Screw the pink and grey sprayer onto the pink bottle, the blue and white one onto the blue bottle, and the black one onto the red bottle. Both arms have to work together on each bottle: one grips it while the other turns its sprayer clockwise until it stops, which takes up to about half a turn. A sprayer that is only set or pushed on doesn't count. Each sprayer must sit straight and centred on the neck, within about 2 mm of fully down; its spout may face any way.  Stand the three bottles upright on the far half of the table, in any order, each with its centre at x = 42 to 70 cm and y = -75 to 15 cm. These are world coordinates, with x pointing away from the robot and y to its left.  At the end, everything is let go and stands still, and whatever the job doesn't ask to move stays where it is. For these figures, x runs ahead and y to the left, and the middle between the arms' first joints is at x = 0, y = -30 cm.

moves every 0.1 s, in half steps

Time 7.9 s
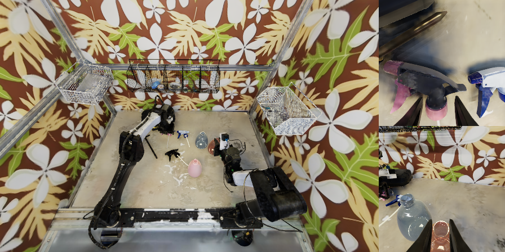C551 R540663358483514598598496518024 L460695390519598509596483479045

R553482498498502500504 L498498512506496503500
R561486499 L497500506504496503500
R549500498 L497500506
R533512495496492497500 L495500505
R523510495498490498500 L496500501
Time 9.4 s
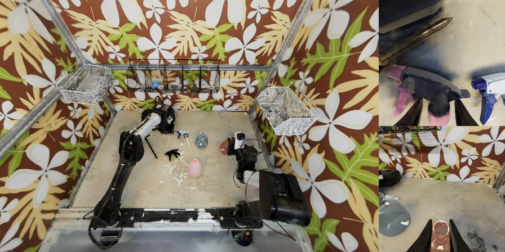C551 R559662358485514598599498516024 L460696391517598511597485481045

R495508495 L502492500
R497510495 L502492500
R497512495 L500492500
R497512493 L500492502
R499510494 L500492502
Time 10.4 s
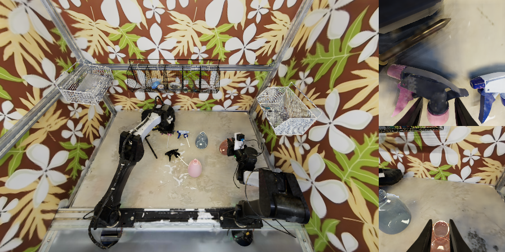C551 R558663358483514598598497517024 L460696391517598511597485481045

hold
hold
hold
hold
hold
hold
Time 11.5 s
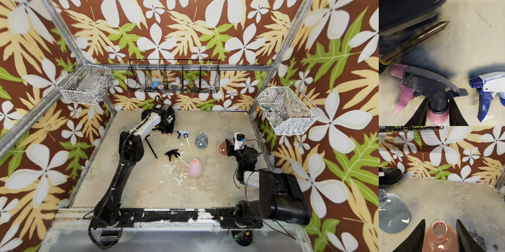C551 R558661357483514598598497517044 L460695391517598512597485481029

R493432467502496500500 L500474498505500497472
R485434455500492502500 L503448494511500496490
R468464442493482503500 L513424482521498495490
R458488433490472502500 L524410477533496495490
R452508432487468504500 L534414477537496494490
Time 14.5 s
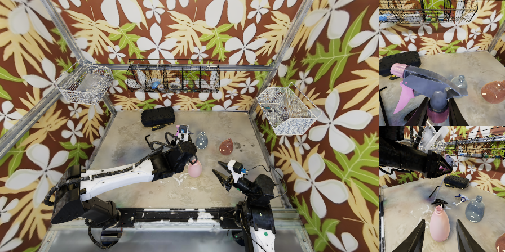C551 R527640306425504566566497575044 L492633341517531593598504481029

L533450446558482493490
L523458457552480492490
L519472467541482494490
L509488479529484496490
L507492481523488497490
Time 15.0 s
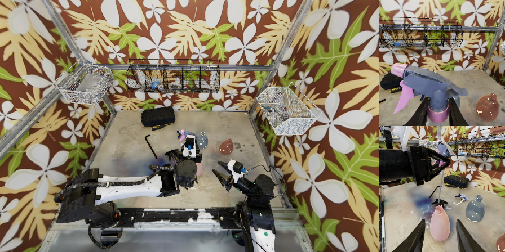C551 R527641306425504566566498575044 L497625332513504599599504487029

L507496481520490499490
L513504480518492501490
L515514480516494504490
L513516482514496504490
L511514483512496504490
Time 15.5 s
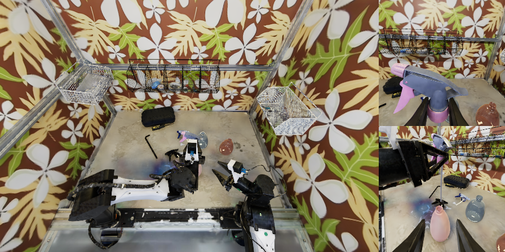C551 R527641306425504566566498575044 L499622329508493599600502492029

L511514481512498504490
L513518482511498506490
L512520488507498507490
L511520492505498507490
L509518497
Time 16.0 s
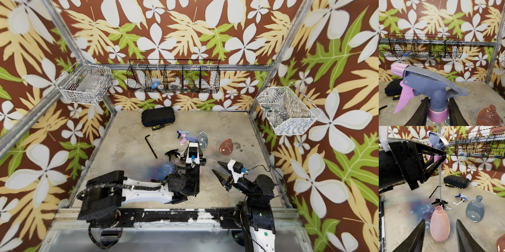C551 R527640306425504566566498575044 L499621326506488599600503494029

L510520498
L514524498501502506490
L516526499501502506490
L514522498499502506490
L510512498
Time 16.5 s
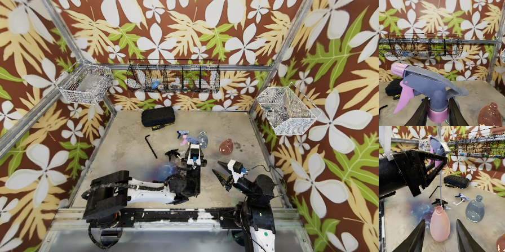C551 R527640306425504566566498575044 L500624326507488599600505494029

L504500499
hold
hold
hold
L498512498
L495524493498498498490
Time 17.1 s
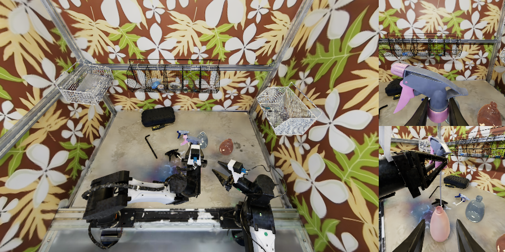C551 R527640306425504566566497575044 L500624326507488599600505494029

L498554490
L500582488
L497576491
L495578493494496501490
L493568495494496497490
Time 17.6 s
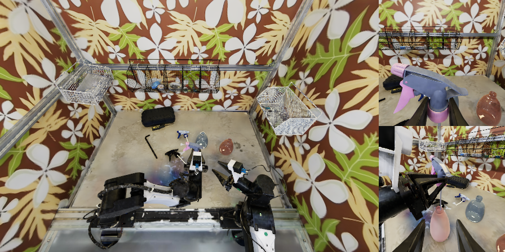C551 R527640306425504566566497575044 L503636325507489599600505494029

L493572493492496497490
L493568495494498497490
L493560495494498497490
L491548495494498497490
L491544493494496497490
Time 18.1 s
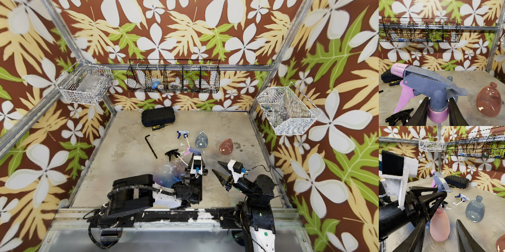C551 R527640306425504566566497575044 L503645324507492599600504494029

L491544493
L491540495
L488536496
L488532496
L489534494
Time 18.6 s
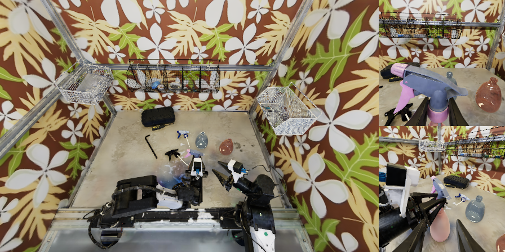C551 R527640306425504566566497575044 L504649323506494600600504494029

L489534494498498500490
L488530496
L488524498
L488518498
L488518498
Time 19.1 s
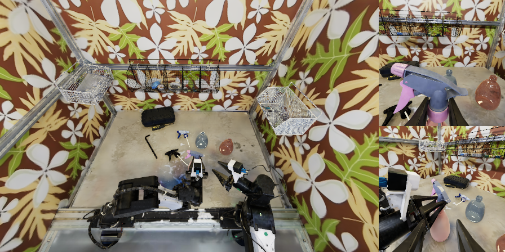C551 R527640306425504566566497575044 L504651323507494600600503494029

L488518498
L488518498
L488516498
L492508499
L496502499
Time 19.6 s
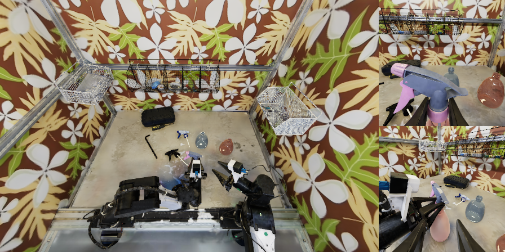C551 R527640306425504566566497575044 L503653322506495600600504495029

hold
hold
hold
R500500500496496485500 L502502498
R500500500492490470500 L505504497
R500502500488486460500 L505510497498500500490
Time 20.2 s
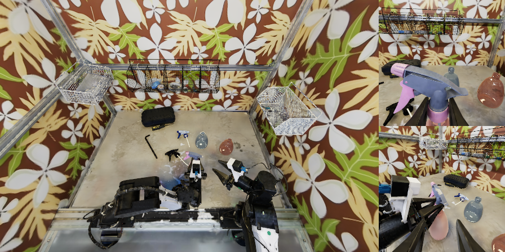C551 R527637307424510564564493576044 L503654322506495600600504495029

R500516498485484455500 L505514497
R499530492483482453500 L502516498
R500534488481482451500 L502518500
R502534488479484450500 L502516500498500502490
R506534487480484448500 L502514500
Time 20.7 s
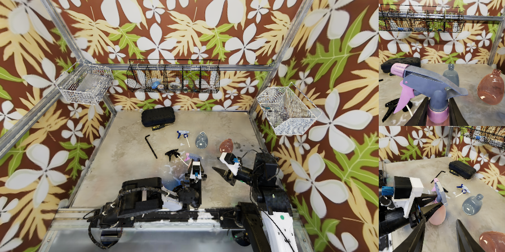C551 R526635307424535554552482584044 L503657322506496600600503495029

R508536487478486448500 L500508500
R510534485478486448500 L500508500
R512534486482492461500 L500506500
R514532488486496474500 L502506500
R512532488488500486500 L502506500
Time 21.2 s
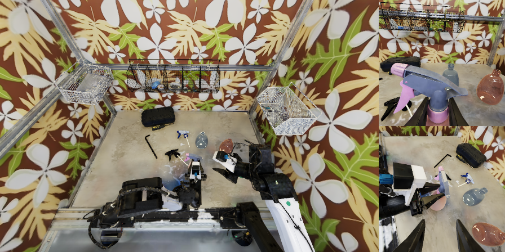C551 R526637307431555547541477588044 L503657322506496600600502495029

R508524489489500492500 L502506500
R504518490491500495500 L502504500
R501516492492498497500
R501512494494498497500
R501508496
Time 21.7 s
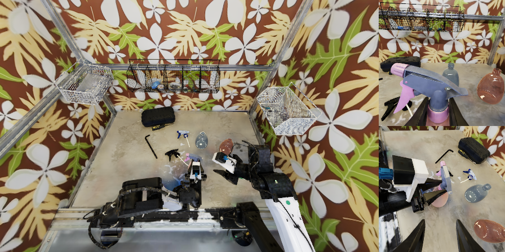C551 R527639306432558545540478589044 L503658322506496600600503495029

R501506496
hold
hold
hold
R486502510496496487508 L500498500500500502519
R471504520490490472508 L500492500500500502519
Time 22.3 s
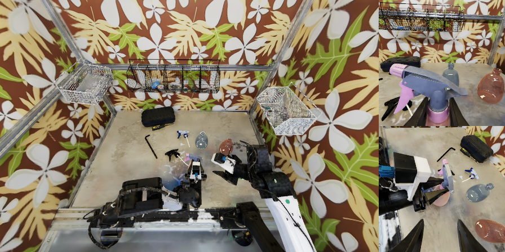C551 R525640305433562541536479591050 L503658322506497600600504495038

R463504533488488462500 L499492480496504501517
R467502543489494456500 L498488461494508497500
R475506545491498454500 L494482444493510493500
R477506541491498452500 L493468440492510487500
R478504537491498452500 L489484454490512486500
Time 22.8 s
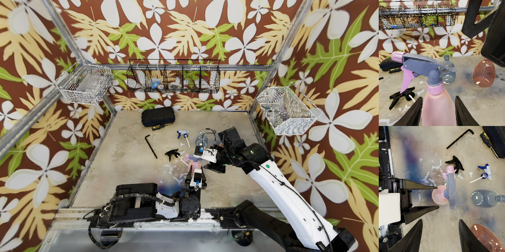C551 R514641313448582526517480597052 L504660313513502599599511487046

R476504535491496452500 L485508465488514488500
R481506529491496454500 L480542483485516492500
R488508524490498458500 L485558492483518491500
R493506517491498464500 L490556496483520489500
R503504509494500475500 L498526500486516486500
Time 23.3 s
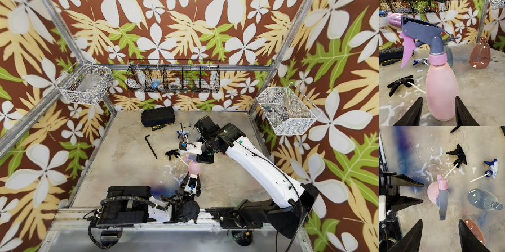C551 R507642319469593518506483598052 L500672309523511597596513476046

R503504505495500479500 L502518502488512484500
R501502504495500481500 L504512503490512484500
R495502507495498481500 L499512504492510485500
R495504507495500483500 L497512506492508487500
R500504502496500485500 L501508508494506485500
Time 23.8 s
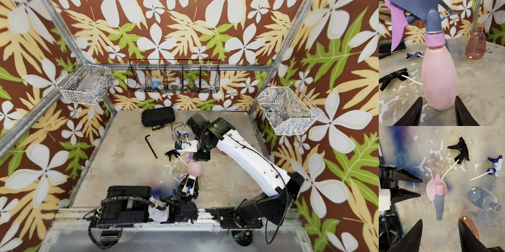C551 R506642321478596515502485599052 L499678309530517594594511468046

R502502500496500487500 L501506508494504485500
R500500502496500489500 L501508508496504487500
R499502504496500489500 L499506508496504487500
R497502504496500489500 L498506510496502487500
R500504500497500491500 L501500508496502485500
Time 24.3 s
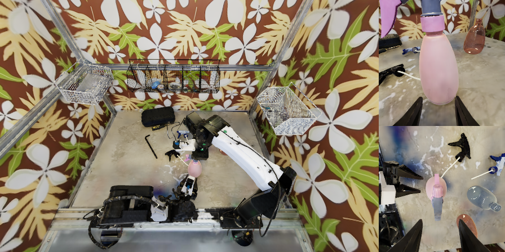C551 R505642322483598514500486599052 L499682309533520592593511464046

R500502498497500493500 L503492509498500486500
R503502496 L501488508500500486500
L500486510500498486500
L500486510500498486500
L500484510500498488500
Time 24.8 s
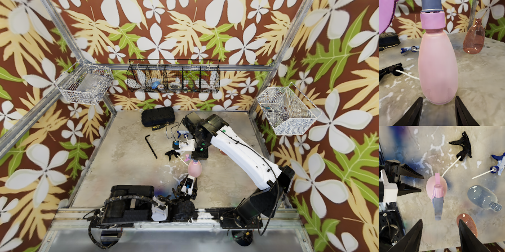C551 R505642321484598513499487599052 L499682309534520592593509464046

L501486508500498488500
L501490504501498492500
L502492500501500494500
L500496500
hold
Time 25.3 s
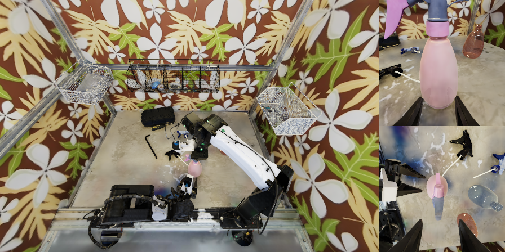C551 R505643321486598513499487599052 L499681310535518592593504464046

hold
hold
hold
R502524498493490491500 L500502500500500502540
R503548496484480483500 L500502500500500502540
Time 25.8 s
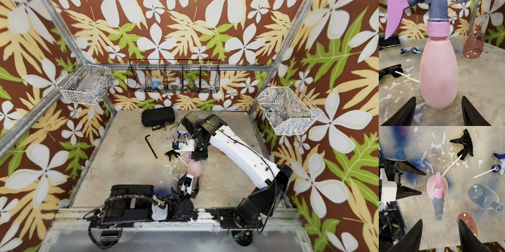C551 R505644321487599511499489599052 L499681310535518592593504464075

R505564495481476479500 L504504511502500500528
R505568493481476481500 L507506521504500501508
R507558491488482488500 L511508530
R507552493493488493500 L517502533505500497500
R502548498498492498500 L525494532507502493500
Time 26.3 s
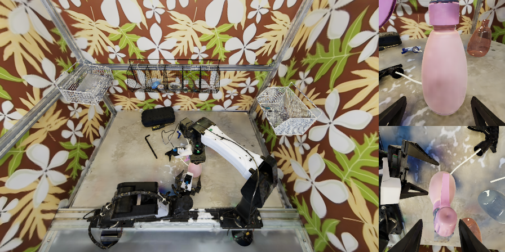C551 R505655321496600501489499599052 L498684315533518593594507466093

R500546502500494500500 L530492531507502491500
R498532502 L525490520505504493500
R500518502 L524488518505504493500
R500510500 L522486518505504493500
R502508498 L521490520505502493500
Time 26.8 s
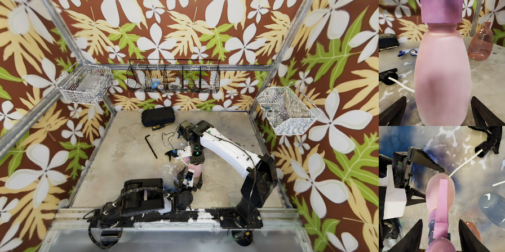C551 R505659322495600502489498599052 L500685319533515593594506466093

R505508497 L518492515505502495500
R505508495 L518490513505502495500
R505506495 L518490513505502495500
R503504496 L518492515505502495500
L518494517505502495500
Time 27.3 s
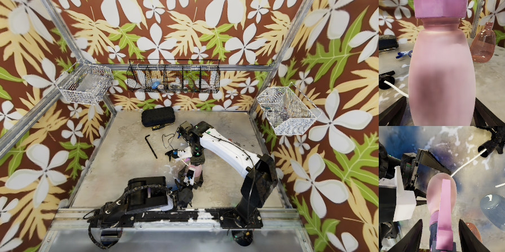C551 R505660321496600501487499599052 L502686322533513593594506466093

L516492513503502494500
L513490506503502494500
L512488502
L512490502
L512490502
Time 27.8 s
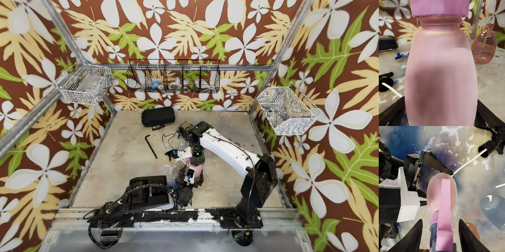C551 R505660321496600501487499599052 L502686323533512593594505466093

L512492502
L510492502
L506496501
hold
hold
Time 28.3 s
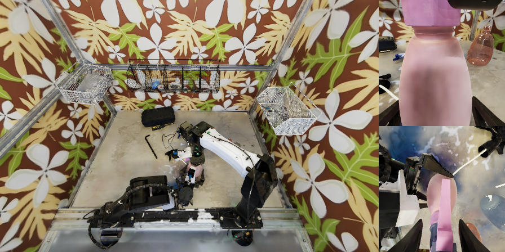C551 R505660321496600501487498599052 L503685323534511593594504465093

hold
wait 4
R500500500500500500472 L496500501500500500475
R500500500500500500472 L496500501500500500475
R500506500500504500485 L496500501500500502486
R500512500500510500500 L496500499500500500489
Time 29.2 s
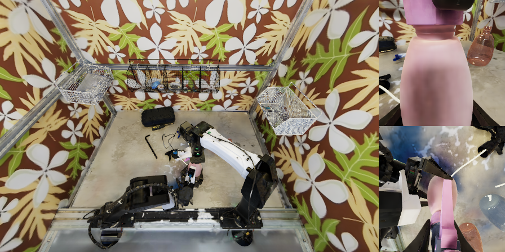C551 R505660321495600501487498599029 L503685324534511593594504465079

R500516500500514500500 L496500499500500500489
R500522500498518500500 L496500499500500500489
R500522500498514498506 L496500499
R500522500496542497500 L496500499
R500522500494572497500 L496500499
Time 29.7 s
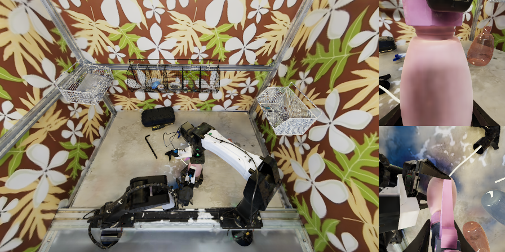C551 R505660321494600504501496600029 L503685324534511593594504465079

R502520498494596497500 L496500499
R502520498494608497500 L496500499
R502518500494614497500
R502516502494618497500
R502514502497586495500
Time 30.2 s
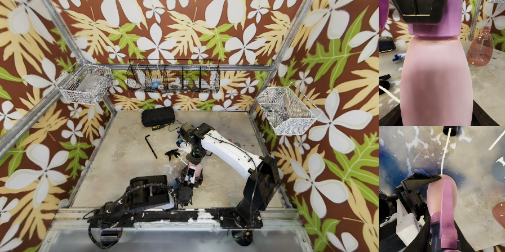C551 R505661322496600505558498581029 L503685324535511593593504464079

R502514502497556495500
R503514505497530495500
R501512504497516495500
R503512505497510495500
R503512505497506495500
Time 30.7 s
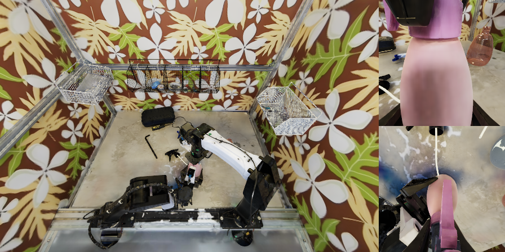C551 R505662322497600505571499570029 L503685324535511593593504464079

R504512503499504496500
R502510502
R502510502
R502510502
R502510502
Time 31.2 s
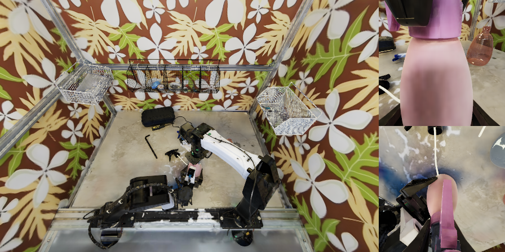C551 R505662322497600505572499569029 L503685324535511593593504464079

R502510500
R502510500
R502510500
R502510500
R502510500
R502510500
R502510500498530498500
R502510500498562498500
R502510500498590498500
R502510500498604498500
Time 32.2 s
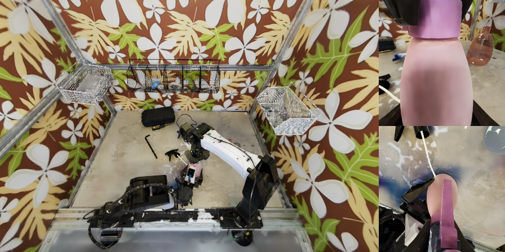C551 R505662322499600505588499547029 L503685324535511593593504464079

R504510501498610498500
R504510501499612496500
R504510501499616496500
R504510501499618496500
R504508503499618496500
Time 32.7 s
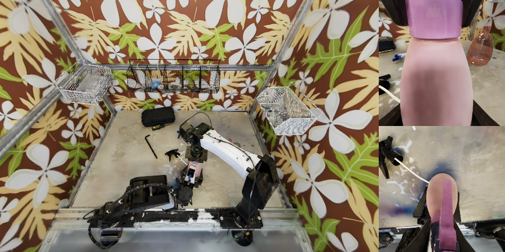C551 R506662322502600503599498483030 L503685324535511593593505464079

R504508503499618496500
R504508503500592498500
R504508501500564498500
R504506501500540498500
R504506501500526498500
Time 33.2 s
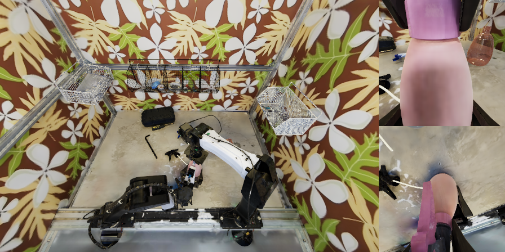C551 R506662322504600502585497447029 L503685324535511593593504465079

R504506501500518498500
R504506501500512498500
R504506501500508498500
R504506501
R504504499
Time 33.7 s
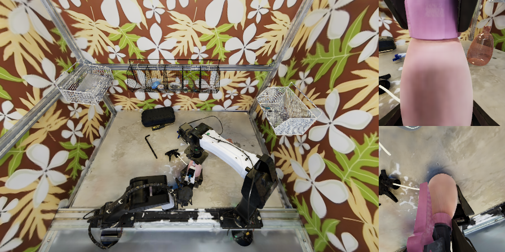C551 R506662322505600501582497442029 L503685324535511593593504465079

R504504499
R504504499
R504504499
R504504499
R502496500500488498514
R500486500500472498514
R500454502508466503509
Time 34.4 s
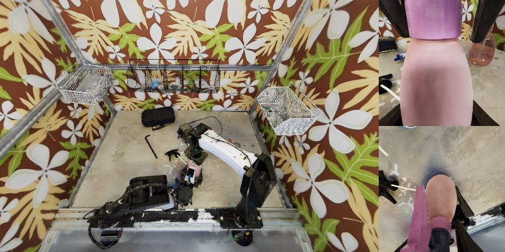C551 R506663323506600501582496443042 L503685324533511594594504466079

R500418502517462511500 L504500499
R498404502520464513500 L505500497
R501384504527462518500 L505500497
R505374505531460521500 L504500499
R508392503528464516500 L504500499
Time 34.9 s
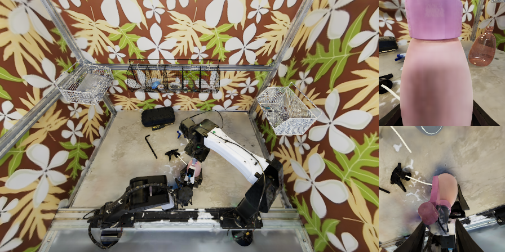C551 R506651323498600509589506455042 L502685324533511594594504466079

R515412506535464511500 L504500499
R523432510542464505500 L505500497
R532444513550462502500 L504500499
R533452521558462503500 L504500499
R532454529562462504500
